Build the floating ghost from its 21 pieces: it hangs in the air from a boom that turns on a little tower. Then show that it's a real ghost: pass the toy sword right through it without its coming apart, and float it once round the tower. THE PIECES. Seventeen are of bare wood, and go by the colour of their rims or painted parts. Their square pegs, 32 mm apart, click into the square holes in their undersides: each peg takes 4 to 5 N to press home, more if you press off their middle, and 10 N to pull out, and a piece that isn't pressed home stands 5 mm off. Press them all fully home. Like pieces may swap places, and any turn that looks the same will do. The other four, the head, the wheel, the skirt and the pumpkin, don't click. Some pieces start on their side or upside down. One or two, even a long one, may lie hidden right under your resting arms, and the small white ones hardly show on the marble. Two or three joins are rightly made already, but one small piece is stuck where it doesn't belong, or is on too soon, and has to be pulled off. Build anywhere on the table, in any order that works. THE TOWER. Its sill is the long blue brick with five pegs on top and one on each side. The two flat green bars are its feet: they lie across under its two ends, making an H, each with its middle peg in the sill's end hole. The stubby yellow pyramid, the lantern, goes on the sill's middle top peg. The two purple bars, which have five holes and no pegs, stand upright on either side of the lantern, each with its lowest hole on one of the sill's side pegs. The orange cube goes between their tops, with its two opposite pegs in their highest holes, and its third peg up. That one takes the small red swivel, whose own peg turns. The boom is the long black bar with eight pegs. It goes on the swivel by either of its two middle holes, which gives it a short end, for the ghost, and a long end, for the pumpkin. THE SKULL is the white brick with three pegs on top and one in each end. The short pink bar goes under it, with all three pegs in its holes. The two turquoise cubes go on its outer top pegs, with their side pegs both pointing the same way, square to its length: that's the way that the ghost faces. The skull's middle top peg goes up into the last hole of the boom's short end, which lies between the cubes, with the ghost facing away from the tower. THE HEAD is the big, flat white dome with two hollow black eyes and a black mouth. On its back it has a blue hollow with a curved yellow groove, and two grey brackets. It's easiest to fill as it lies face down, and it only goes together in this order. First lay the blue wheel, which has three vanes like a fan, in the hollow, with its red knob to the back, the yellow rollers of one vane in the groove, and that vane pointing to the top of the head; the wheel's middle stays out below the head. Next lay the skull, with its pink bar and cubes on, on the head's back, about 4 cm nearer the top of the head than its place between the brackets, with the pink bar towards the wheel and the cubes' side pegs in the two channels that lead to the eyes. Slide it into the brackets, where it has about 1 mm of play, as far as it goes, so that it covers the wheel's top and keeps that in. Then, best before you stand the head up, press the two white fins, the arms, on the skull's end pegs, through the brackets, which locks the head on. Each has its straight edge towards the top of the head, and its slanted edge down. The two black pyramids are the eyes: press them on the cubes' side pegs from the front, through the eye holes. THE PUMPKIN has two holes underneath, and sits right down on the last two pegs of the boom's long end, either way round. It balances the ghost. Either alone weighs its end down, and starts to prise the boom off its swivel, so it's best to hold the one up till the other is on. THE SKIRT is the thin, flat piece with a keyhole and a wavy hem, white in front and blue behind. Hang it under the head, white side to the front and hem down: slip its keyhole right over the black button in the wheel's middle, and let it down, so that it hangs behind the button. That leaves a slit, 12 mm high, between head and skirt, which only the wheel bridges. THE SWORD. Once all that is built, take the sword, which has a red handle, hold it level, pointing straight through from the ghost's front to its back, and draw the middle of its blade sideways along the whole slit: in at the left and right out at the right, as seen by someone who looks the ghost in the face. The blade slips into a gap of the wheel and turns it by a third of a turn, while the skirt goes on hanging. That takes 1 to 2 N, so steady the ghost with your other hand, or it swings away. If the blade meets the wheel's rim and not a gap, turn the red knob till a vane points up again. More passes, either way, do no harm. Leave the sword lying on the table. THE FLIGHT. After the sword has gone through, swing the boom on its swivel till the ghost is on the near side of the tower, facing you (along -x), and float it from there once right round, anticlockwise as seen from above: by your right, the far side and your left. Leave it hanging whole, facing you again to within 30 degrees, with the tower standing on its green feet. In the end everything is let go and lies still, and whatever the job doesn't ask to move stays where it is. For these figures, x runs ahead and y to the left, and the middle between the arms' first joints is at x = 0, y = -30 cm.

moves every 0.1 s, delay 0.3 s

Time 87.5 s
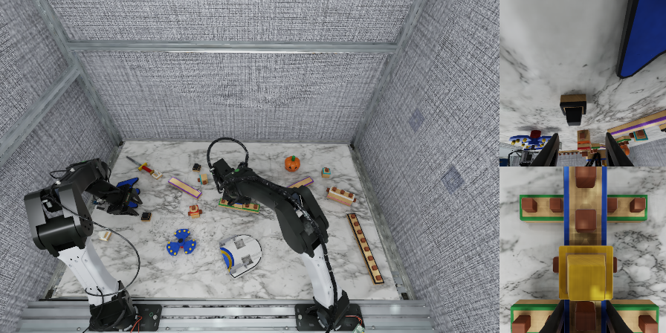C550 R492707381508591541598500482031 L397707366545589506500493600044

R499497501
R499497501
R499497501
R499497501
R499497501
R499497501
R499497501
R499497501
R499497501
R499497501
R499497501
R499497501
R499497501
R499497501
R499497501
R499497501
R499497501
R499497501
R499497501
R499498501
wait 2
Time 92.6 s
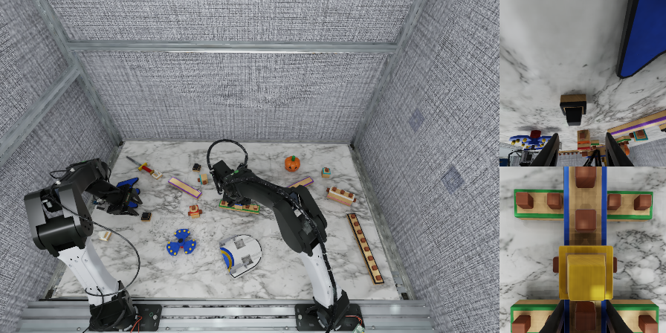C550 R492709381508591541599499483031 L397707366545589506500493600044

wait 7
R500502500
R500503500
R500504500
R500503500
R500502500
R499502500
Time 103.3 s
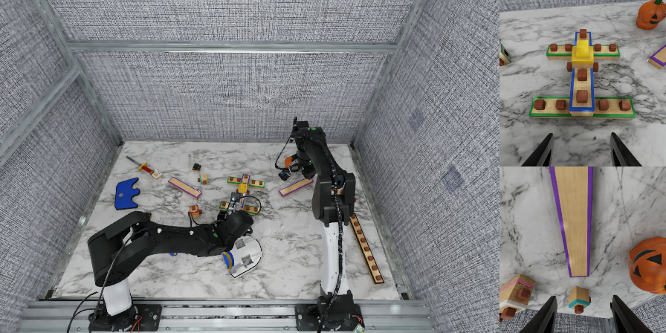C550 R559702406520597516453496588053 L489703364514555582598501482053

R499509491494499502500 L502495503503499498500
R499509491494500502500 L502495503503499498500
R499508491494500502500 L502495503503499498500
R500508491494500502500 L502496502
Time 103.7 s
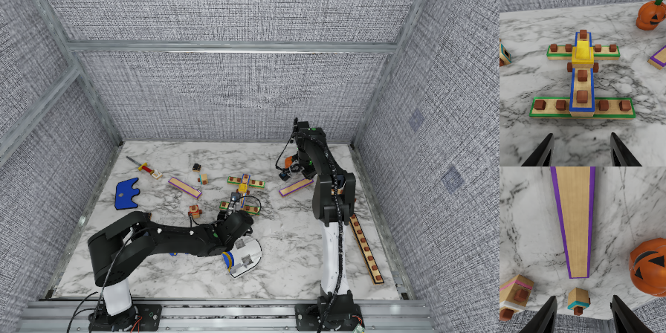C550 R559702407520597515452496587053 L489703364514555582598501482053

R500508491494500501500 L502498501
R499507492495500501500
R500507492495500502500
R499507492495500502500
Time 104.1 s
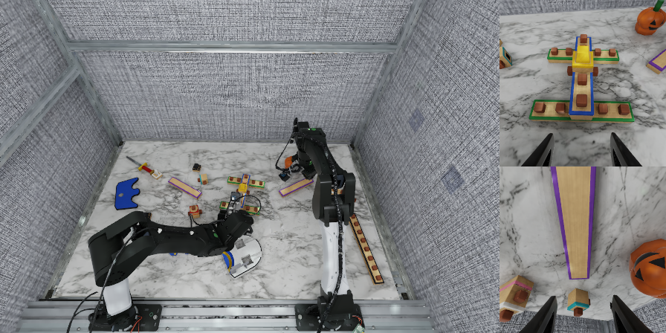C550 R559703407520597515452496587053 L490702364514553584599500483053

R500507491495500501500
R500507491495500501500
R500507491494500501500
R500507490494500501500
R500507490494500502500
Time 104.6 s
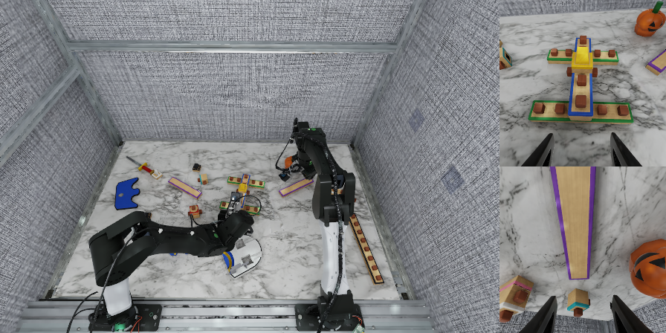C550 R559703407520597515452496587053 L490702364514552584599499483053

R499506491495500502500
R500507491495500501500
R500507491495500501500
R500507490494500501500
R500506490494500501500
R500506490494500501500
R500506491495500502500
R499506491495500502500
R500512492495500501500 L500502505
R501518491494500501500 L500505510499501500500
R502524492494500501500 L500508516
R503527493494500501500 L501508520
R504527494494500501500 L504505520
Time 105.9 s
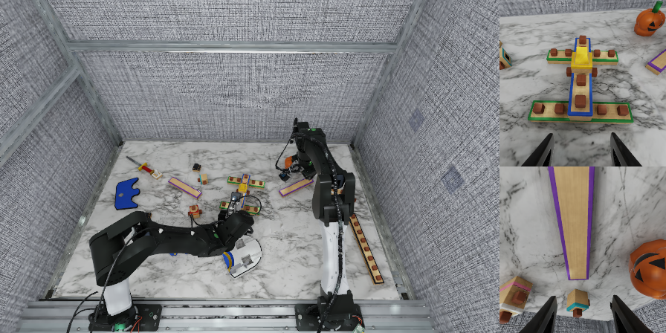C550 R559704407520597516452496587053 L490703365514552584599500483053

R504525494495500501500 L508500518500503497500
R503522494495500501500 L512496516501503496500
R502519493495500502500 L512495515501503495500
R502517494495499502500 L511496514500502495500
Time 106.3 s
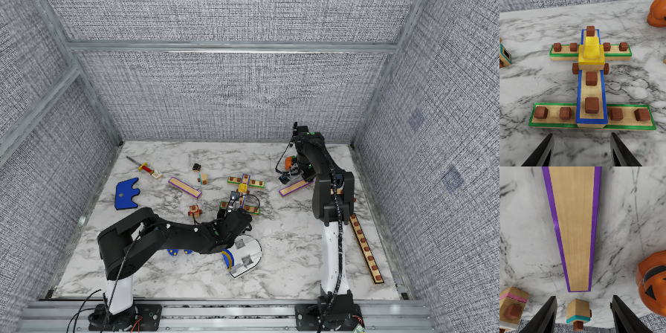C550 R560709407520597515452497588053 L488708369511554583599504484053

R502517492495499501500 L509496512500502496500
R502517491494500501500 L509496512500502496500
R501517491494500501500 L509496512500502496500
R501514491494500502500 L508495511500502496500
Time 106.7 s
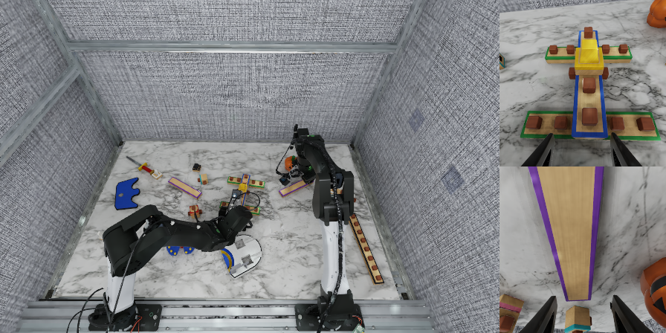C550 R561712408520597515452496588053 L489709371513554583599503483053

R501512491494500502500 L508494509500502496500
R501511490494500501500 L508493507500502496500
R500511489494500501500 L508493507500501496500
R499511489494499501500 L508493507500501496500
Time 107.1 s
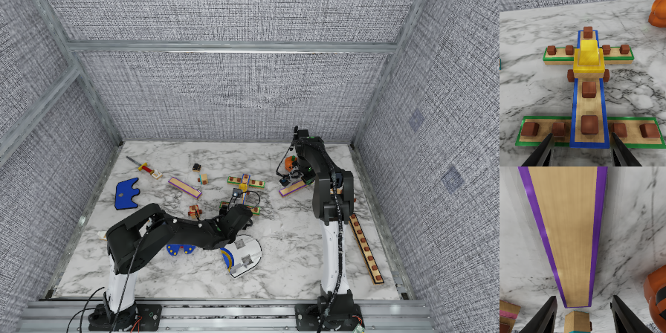C550 R561713408520597516452496588053 L489710373513554583598503483053

R500511489494499501500 L507493506500501496500
R499510489494500502500 L506494505500501496500
R499509490494500502500 L506494505500501496500
R499508490494500501500 L506494505500501496500
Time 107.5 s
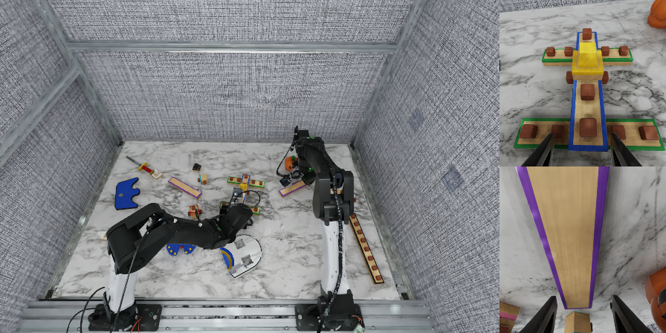C550 R561714408520597515452496588053 L490710373513554583598503483053

R499508490494500501500 L506494505500501496500
R499508490494500501500 L506494505500501496500
R499508490494500502500 L505494505500501496500
R499508490494500502500 L504495504500501497500
R499507491495500501500 L502497502
R500505492495500501500 L502498501
